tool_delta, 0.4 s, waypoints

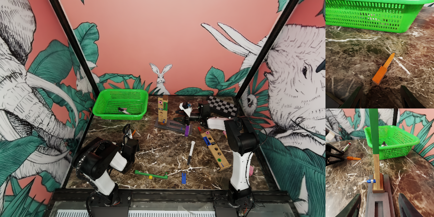R 95 750 567, -93 26 26, 27 2 96, 55. L -195 845 441, -15 49 86, 98 -1 17, 56. Camera 879, 1 77 64, 100 -1 0

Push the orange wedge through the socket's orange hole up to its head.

R500500500500500500501 L500497500502500500501
